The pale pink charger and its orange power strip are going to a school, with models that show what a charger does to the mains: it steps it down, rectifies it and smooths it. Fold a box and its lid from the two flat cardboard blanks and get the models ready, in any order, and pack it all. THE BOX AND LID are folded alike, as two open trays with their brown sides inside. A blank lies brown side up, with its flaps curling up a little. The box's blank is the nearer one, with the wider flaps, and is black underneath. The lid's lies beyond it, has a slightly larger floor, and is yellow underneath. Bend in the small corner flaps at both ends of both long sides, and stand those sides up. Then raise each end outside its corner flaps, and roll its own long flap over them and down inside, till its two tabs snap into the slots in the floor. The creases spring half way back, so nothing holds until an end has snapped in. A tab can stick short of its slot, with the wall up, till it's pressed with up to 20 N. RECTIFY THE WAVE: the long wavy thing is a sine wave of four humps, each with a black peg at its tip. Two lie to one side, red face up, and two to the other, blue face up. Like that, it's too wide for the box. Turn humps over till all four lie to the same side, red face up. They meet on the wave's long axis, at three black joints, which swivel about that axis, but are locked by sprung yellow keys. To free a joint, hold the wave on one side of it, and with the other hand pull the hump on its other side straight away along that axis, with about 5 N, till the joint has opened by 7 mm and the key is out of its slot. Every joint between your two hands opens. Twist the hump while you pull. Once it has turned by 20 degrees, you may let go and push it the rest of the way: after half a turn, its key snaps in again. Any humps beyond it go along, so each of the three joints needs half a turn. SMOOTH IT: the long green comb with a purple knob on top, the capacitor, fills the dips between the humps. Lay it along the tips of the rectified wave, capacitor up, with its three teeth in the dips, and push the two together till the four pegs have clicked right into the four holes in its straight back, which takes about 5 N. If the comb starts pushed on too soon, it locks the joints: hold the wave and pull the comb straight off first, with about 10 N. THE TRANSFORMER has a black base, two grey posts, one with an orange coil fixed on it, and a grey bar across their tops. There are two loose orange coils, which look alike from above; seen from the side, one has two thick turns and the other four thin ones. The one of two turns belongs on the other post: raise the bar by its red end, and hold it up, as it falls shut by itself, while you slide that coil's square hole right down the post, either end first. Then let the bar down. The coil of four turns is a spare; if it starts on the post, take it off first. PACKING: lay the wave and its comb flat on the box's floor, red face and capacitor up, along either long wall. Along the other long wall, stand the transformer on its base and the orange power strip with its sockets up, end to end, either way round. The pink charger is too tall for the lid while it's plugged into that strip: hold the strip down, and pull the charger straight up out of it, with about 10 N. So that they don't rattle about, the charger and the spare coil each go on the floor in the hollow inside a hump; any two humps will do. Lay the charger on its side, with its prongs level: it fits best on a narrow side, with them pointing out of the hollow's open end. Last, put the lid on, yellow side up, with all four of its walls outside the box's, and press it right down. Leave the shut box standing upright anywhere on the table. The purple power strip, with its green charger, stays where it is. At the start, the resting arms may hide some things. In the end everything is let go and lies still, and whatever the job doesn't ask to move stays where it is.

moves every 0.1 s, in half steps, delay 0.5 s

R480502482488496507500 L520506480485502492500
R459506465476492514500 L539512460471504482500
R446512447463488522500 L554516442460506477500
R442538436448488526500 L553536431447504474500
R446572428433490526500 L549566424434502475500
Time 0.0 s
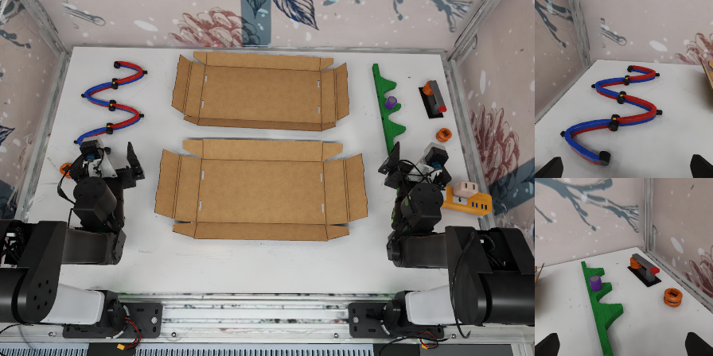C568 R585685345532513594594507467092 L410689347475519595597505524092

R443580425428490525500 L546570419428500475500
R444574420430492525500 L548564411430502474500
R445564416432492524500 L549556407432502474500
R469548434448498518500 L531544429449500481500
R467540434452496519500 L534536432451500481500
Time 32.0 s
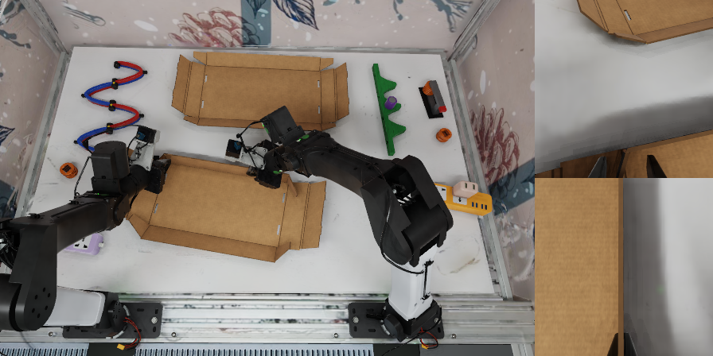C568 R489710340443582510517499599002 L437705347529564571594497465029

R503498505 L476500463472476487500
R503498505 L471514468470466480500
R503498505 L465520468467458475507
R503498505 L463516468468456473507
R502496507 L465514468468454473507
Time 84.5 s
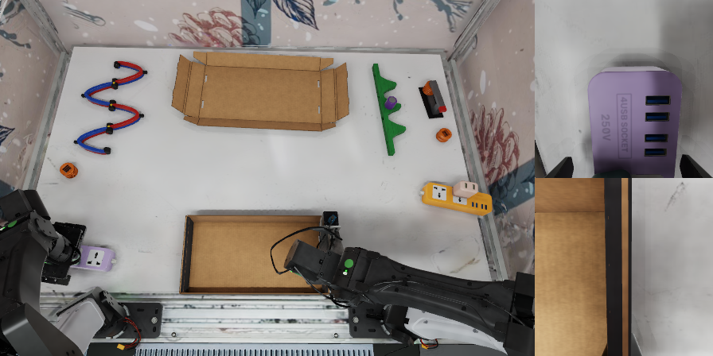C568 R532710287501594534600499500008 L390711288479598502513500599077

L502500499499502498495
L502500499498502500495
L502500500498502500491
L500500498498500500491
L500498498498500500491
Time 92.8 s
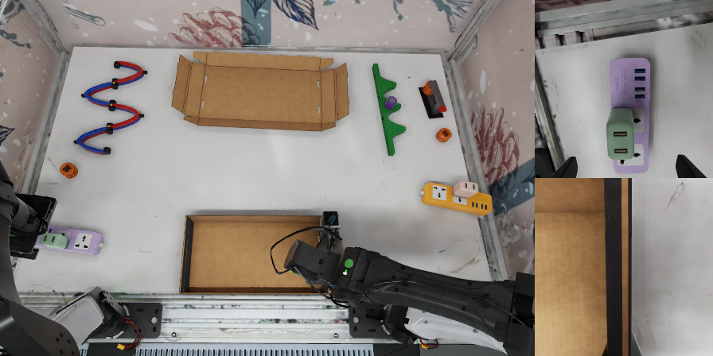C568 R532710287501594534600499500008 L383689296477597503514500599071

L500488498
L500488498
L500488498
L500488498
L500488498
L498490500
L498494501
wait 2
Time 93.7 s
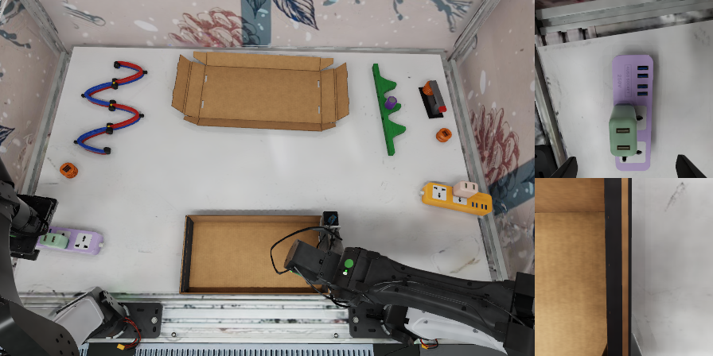C568 R532710287501594534600499500008 L384688296477597502514501599071

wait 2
R500500500500500500526 L522488518499498498488
R500500500500500500526 L545478534499496498488
R500500500500500500517 L559474544497494497493
R507472496497500497500 L555486535495498495494
R512442493495500495500 L547496525492504490494
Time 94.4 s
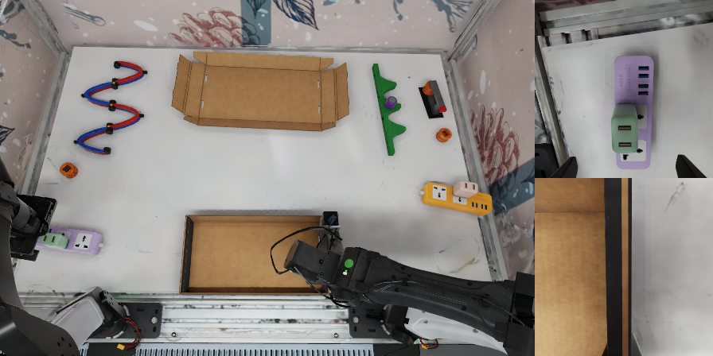C568 R532710287501594534600499500008 L384687296476597502513501599071

R517416490496500493500 L542502521493512488500
R521430489494500492500 L533502517495512488500
R531436493494504490500 L533510515496520484500
R533436498497510489500 L534514513496528483500
R524438502500510494500 L530516512494530482500
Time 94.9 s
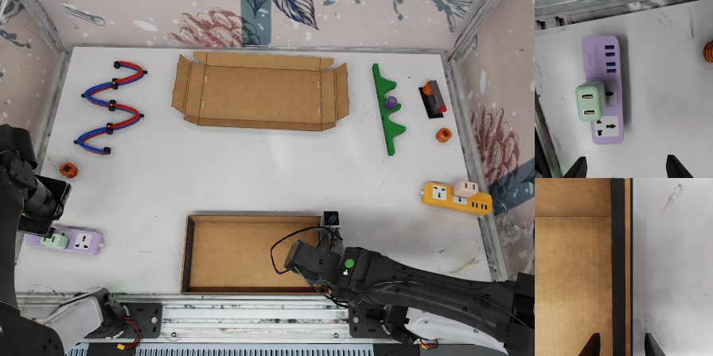C568 R533709287501594535600499500033 L393682304476597505517500598056

R533452515503522495500 L535518517495540480500
R549472525504534493500 L538520520498548477500
R566486533503546488507 L545520526498554475500
R567492536503550488507 L546518528501558473500
R567498536503550488507 L548520529501558473500
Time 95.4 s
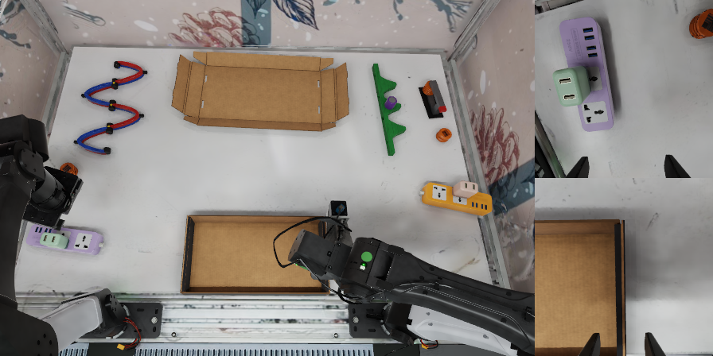C568 R533693288501594535600500499033 L398682308482598505527500596055

R569500536503550486500 L546518528501558473500
R567498536505550489505 L548516529503558472500
R567496538507550489500 L548516529503558472500
R564494539507550489505 L549514527505556472500
R564494541507550489500 L549512527507556473500
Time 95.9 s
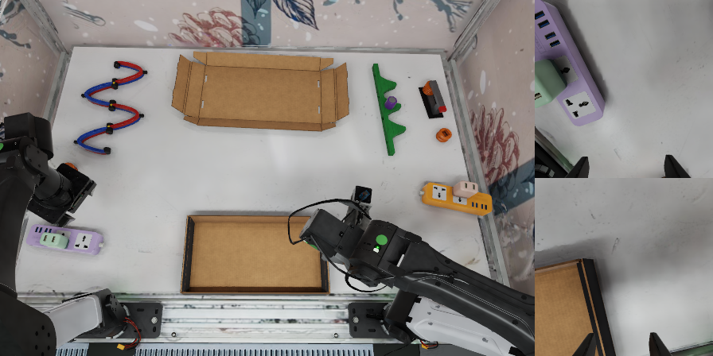C568 R542689294512592537597497475040 L404684310495600506551498586055

R564494541508550492505 L549510527509556471500
R564494539508550492500 L549510527512556470500
R564494541510550492505 L551508527514554470500
R561494543508550492500 L551508526516554469500
R562494541509550490505 L551504526518554470500
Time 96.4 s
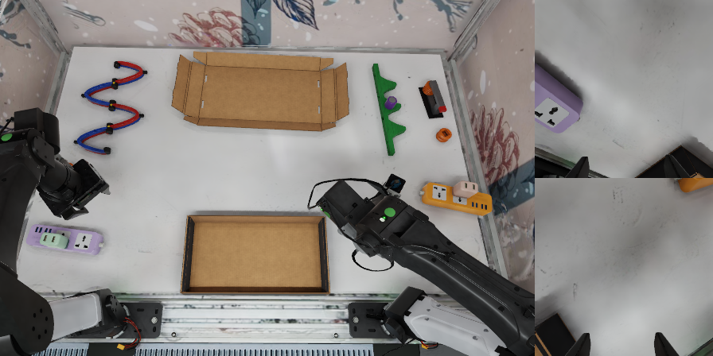C568 R555689302530590533583493444048 L411687314509599505575490566055

R562494541509550490500 L551504526521554468500
R562496539509552490505 L554502524521554468500
R565496537509552490500 L554502524521552466500
R566496533509552490505 L554502524521552466500
R567496530507552489500 L552500524523552467500
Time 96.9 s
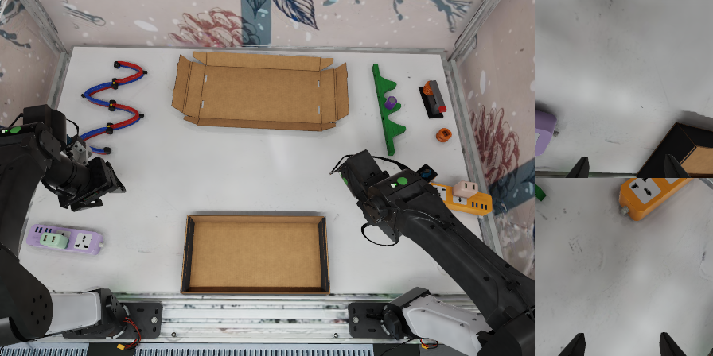C568 R568688309544587523559491420055 L418688317524597504589476540055

R565496529505552489505 L554500524525552467500
R565496529503552488500 L554498524525550465500
R564498525503552488505 L552496524528548464500
R565498521501552488500 L552494524530546464500
R559504519501548490500 L552492524532544463500
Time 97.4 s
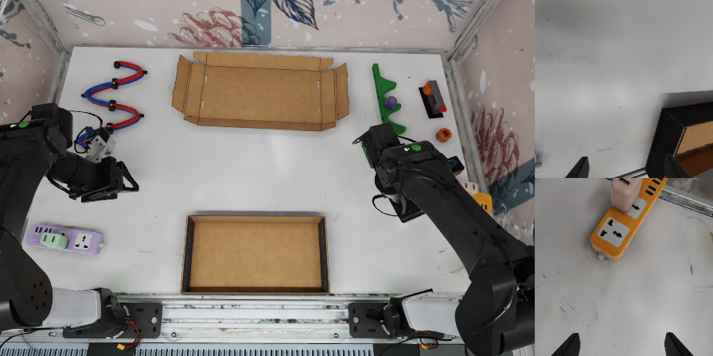C568 R581688317555583511529493405063 L425689320539592503591461510055

R555510518500544492500 L552488524534544463500
R541534510500532494500 L550488523537542462500
R528552503497522495500 L550486523539542462500
R511568497496512499500 L550486521539540460500
R503578497498506501500 L550486521539540460500
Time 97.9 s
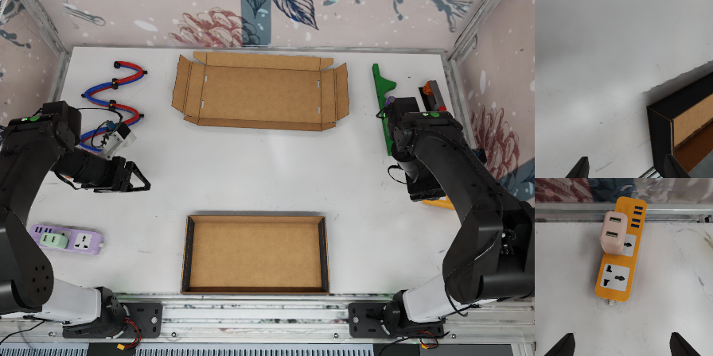C568 R593687326560580496496498400070 L432690323553585501583449480055

R502560492 L550486521537540460500
R501538496 L548484521539538460500
R501522496 L548482523541536461500
R502518492496504501500 L546482522541534459500
R501518488494504500500 L544480524543532460500
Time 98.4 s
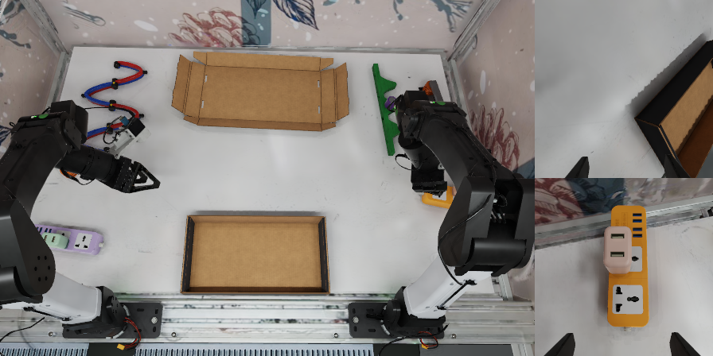C568 R599694329560579488480500402070 L438689326565576502567443452054

R502516486492504500500 L542480523543530460500
R502516484492504500500 L540478521546526458500
R502516484491504502500 L540478521548524459500
R502516484491504502500 L538478520548522459500
R502516484491504502500 L537480518548522459500
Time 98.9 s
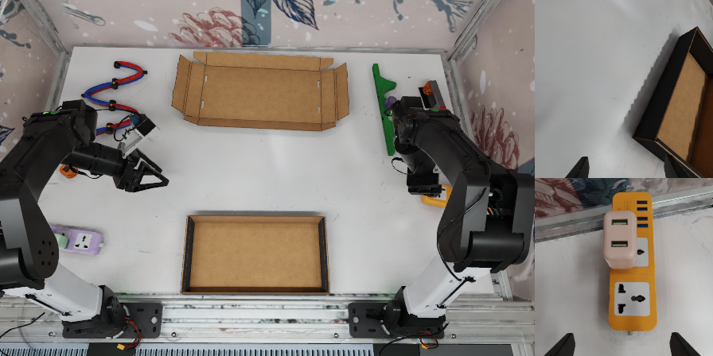C568 R599698330560579490480503402070 L444688329577564500544447428054

R502516484491504502500 L535480517546520458500
R502516484491504502500 L533480517543518460500
R500516484489504501500 L527480515536514464500
R500516485491502502500 L526480513536514466500
R499510487492502500500 L524482512538514466500
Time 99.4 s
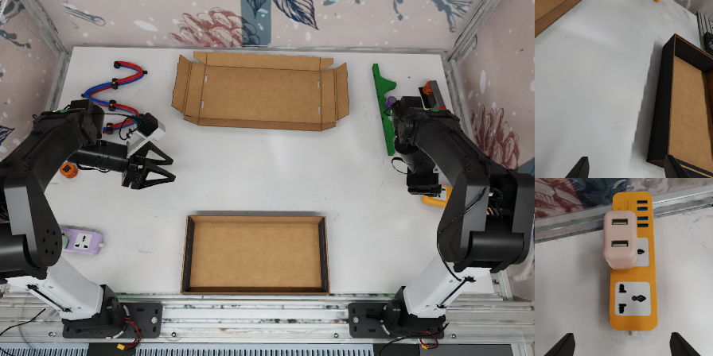C568 R599698331560579490480503402070 L449686332586551501524462411054

R499506487 L523486514537514468500
R499504489 L521492516534514472500
R499504489 L517492513529512476500
R499504489494500500500 L513490507520506478500
R499504489494500500500 L510488501509502482500
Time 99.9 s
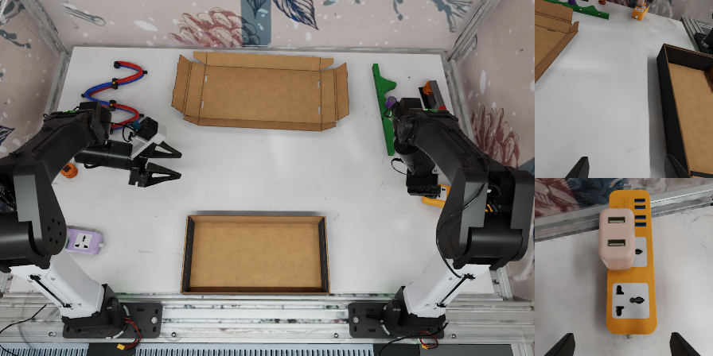C568 R599700330560579488479502402070 L453684334592539501509481402054

R499504489 L508488500503500482500
R499504489494500500500 L507490498498500483500
R499504489494500500500 L507490498498498483500
R499504489494500500500 L508492500496498484500
R499504489494500500500 L509492498496498484500
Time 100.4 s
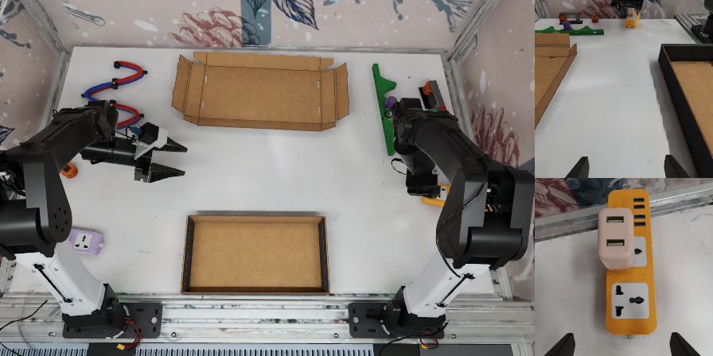C568 R599700330560579488478502402070 L455685337594533499500500400054

R499504489494500500500 L507492498496498484500
R499504489 L506492500496498484500
R498504491 L506492500496498484500
R500502494 L506492500496498484500
R499502496 L506492500494498484500
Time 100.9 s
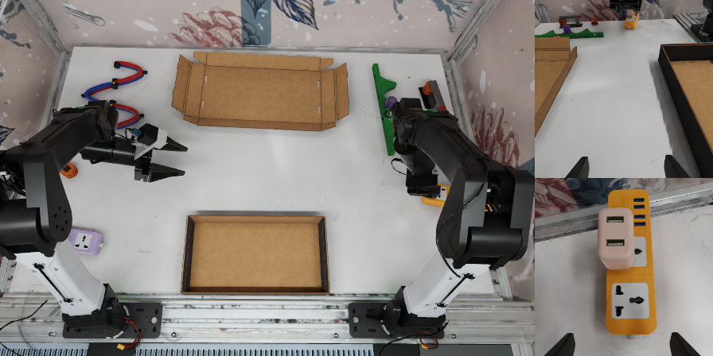C568 R599700330560579488478502402070 L456685337595532499499502400054

L506492500494498484500
L506492500494498484500
L507492498494496484500
L507492498494496484500
L506492500496496484500
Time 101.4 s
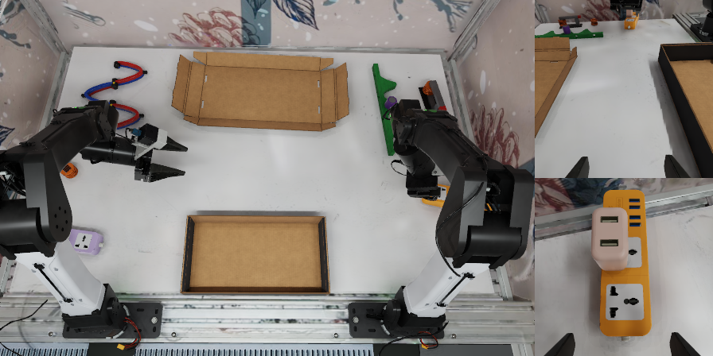C568 R599700329560579486478500402070 L456685337595532499498502400054

R510518501 L507492498496496484500
R520532501500498500500 L507492498496498484500
R522534504 L507492498494498484500
R523530508 L507492496494498484500
R521524514507496498500 L507492496494496484500
R519522513507496498500 L507492498494496484500
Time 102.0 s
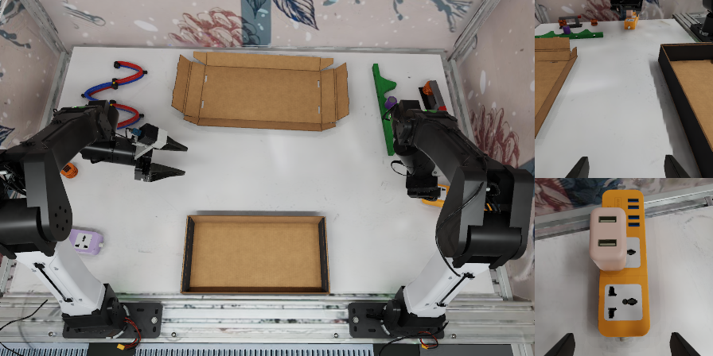C568 R599700328560578486478499402070 L456685337595532499498502400054

R517516515505496497500 L507492498494498484500
R515512514505496497500 L507492496494498484500
R515510512504496499500 L507492496494498484500
R516512508 L507492498494496484500
R519512507 L507492498494496484500
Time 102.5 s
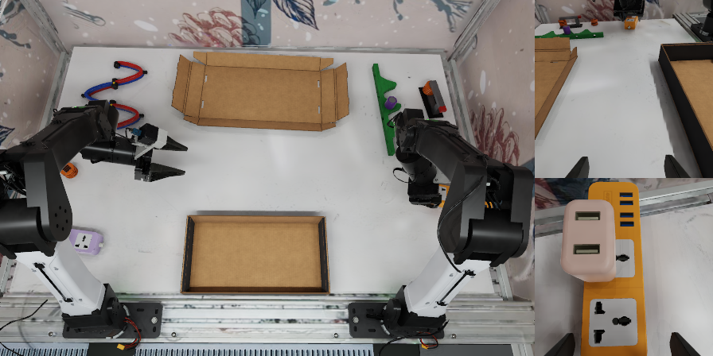C568 R603707326560579483477497403070 L456685337595532499498503400054

R516512508 L507492498494498484500
R512508511 L507492496494498484500
R509504513 L507492496494498484500
R507500514 L507492498494496484500
R505500512 L507492498494496484500
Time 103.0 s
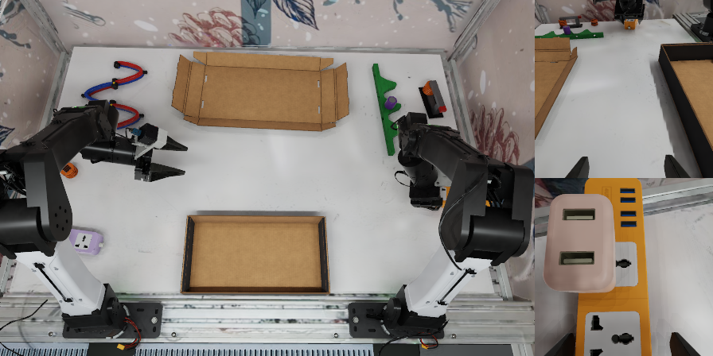C568 R605710325559579484477497403070 L456685337595532499498503400054

R506500510 L507492498494498484500
R506500510 L507492498494498484500
R506500510 L507492498494498484500
R506500510 L507492498494496484500
R506498510 L507492498494496484500
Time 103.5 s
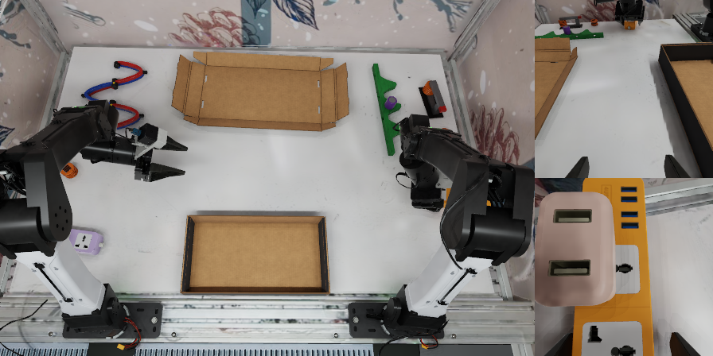C568 R606711325559579484478497403070 L456685337595532499498502400054

R506500510 L507492498494496484500
R506498508 L507492498494498484500
R504498507 L507492498494498484500
R505498505 L507492498494498484500
R505498505 L507492498494496484500
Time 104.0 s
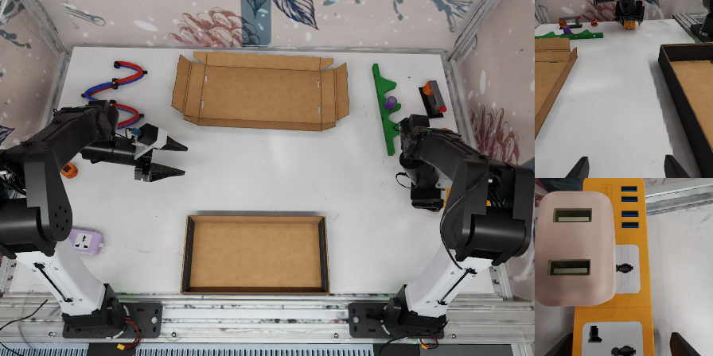C568 R606711326559579485478498403070 L456685337595532499498502400054

R505498505 L507492498493496486500
R505498505 L507494498493496486500
R505498505 L507492498496498484500
R505498505 L507492498496498484500
R505498505 L507492498496498484500
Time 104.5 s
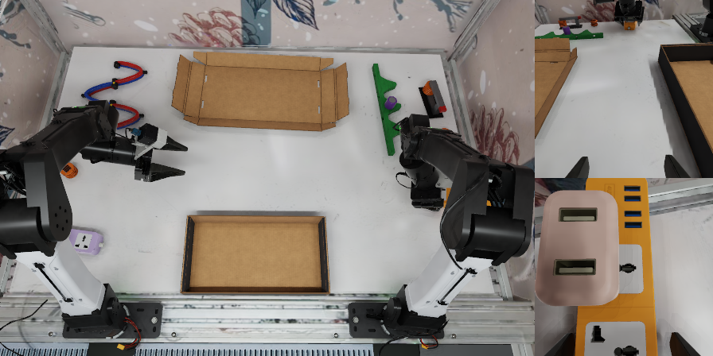C568 R606711326559579485478498402070 L456684337595532499498502400054

R503498503 L507492498494498484500
L507492498494498484500
L507492498494498484500
L507492498494498484500
R502498500500502498460 L507492498493496486500
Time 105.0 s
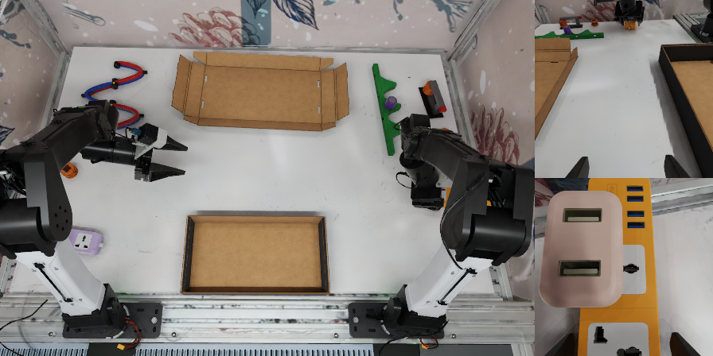C568 R606711326560579486479498402070 L456685337595532499498502400054

R502498500500502498460 L504492499495496486500
R500498500500502500460 L504492499497498489500
R500498500500502500460 L504492499497498489500
R500498500500502500460 L505492497497498489500
R500498500500502500460 L504492499497498489500
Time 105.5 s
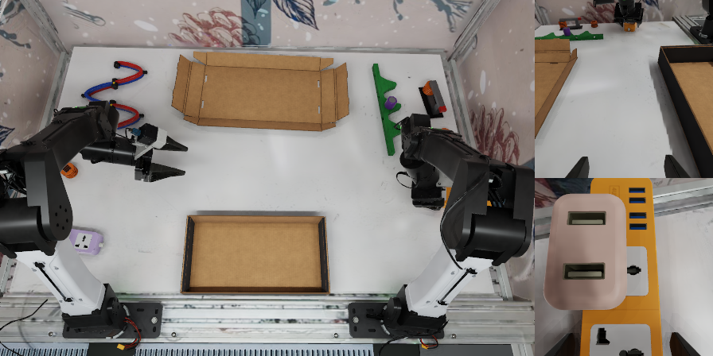C568 R606711327560579486479499402061 L456685337595531499498502400054

R503468503501500496490 L504492499497498489500
R507440504500500494490 L504492499497498489500
R509432504500498492490 L504492499497498489500
R502428509504490493490 L504492499497498489500
R493430504504482491490 L504494499496498491500
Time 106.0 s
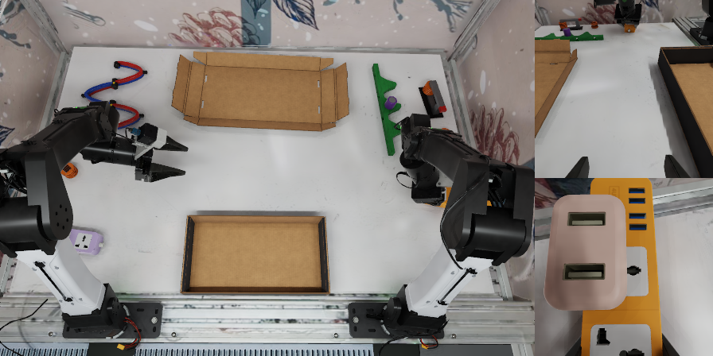C568 R606711327560579486479499402048 L456684337595531499499501400054

R479440511506468491490 L502498499498498493500
R467452514506458491490
R455466515506450493490
R451470522510446494490 L501504496
R450470526512446495490 L501504496
R447470530514446495490 L499504496
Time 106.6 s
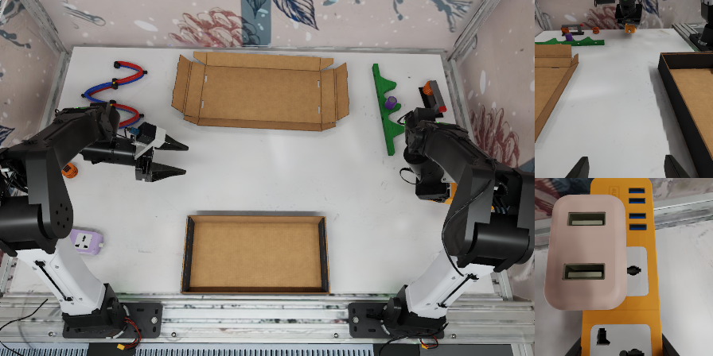C568 R606705327561578488482498402048 L456683337596527499499501400054

R446470532515446498490 L499504496
R445472531515446498490 L501504496
R442472533515446500490 L499504496
R438472534516444502490 L499504496
R435472535516444502490 L499504496
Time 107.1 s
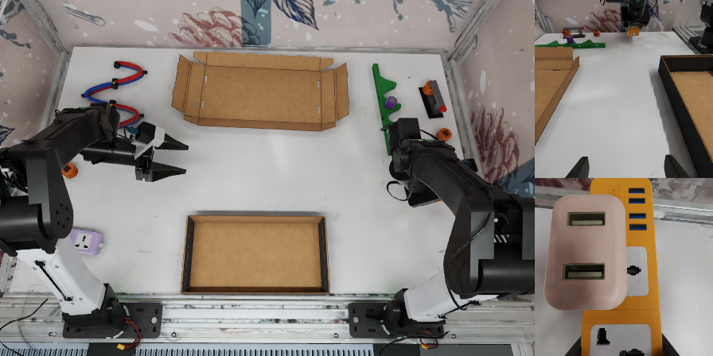C568 R597703326562578506513497401048 L456683337597526500500501400054

R434470533515444504490 L499504496
R431470536517444504490 L499504496
R429470535517442504490 L500504498
R425470534517442506490
R423466536517442506490
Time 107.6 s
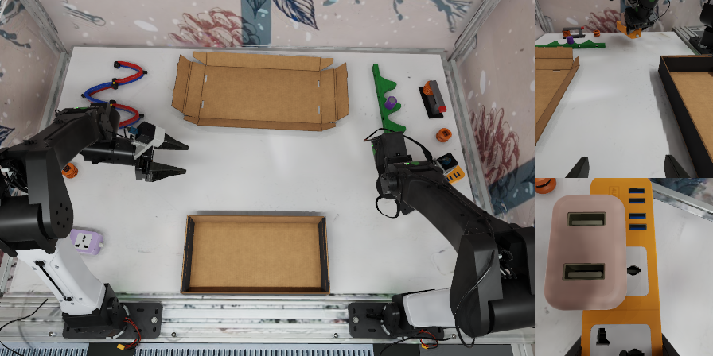C568 R587702326557578526545497411048 L456683337597526500500501400054

R420464537519442507490
R421464535521440507490
R419464535520440509490
R416462536520440509490
R413458540522438510490
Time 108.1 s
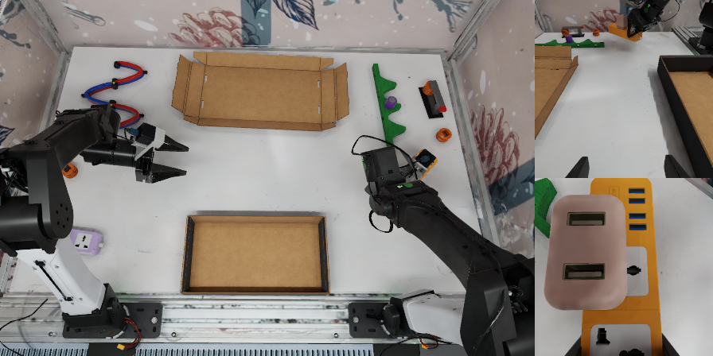C568 R577701327545578543572497431048 L457684336597526499500500400054

R411456541522438510490
R411454539524436510490
R409452541524436512490
R408454538524436512490
R405456540524434512490
